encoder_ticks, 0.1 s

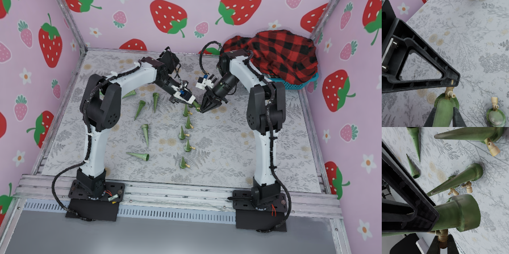R joints 19 127 111 -91 -44 -18, 318 -76 130, -43 58 -69, 30 -62 -72, 7. L joints -28 124 101 -50 56 103, 342 -39 133, -26 -80 -54, -72 53 -44, 16. Camera -186 -38 876, 49 1 -87, 6 -100 2
2259,3494,3307,1010,1552,1841,7,1726,3459,3195,1475,2682,3217,16

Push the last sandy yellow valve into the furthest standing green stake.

2261,3487,3290,1032,1549,1841,0,1725,3460,3196,1471,2681,3215,0
